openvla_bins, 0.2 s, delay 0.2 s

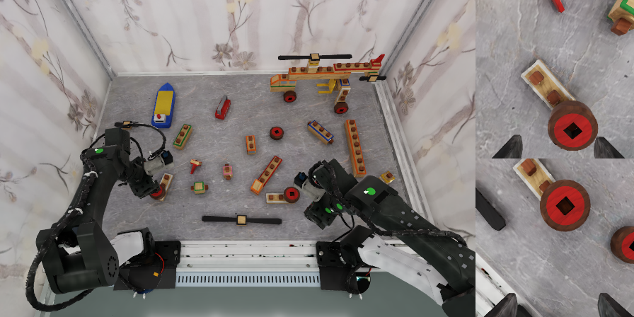R 229 145 803, -19 29 94, 65 -68 34, 69. L -269 75 860, 23 29 93, 54 76 -37, 58. Camera 879, -2 -47 -88

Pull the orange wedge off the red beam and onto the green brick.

128 128 128 128 128 128 185 146 114 130 119 122 122 151
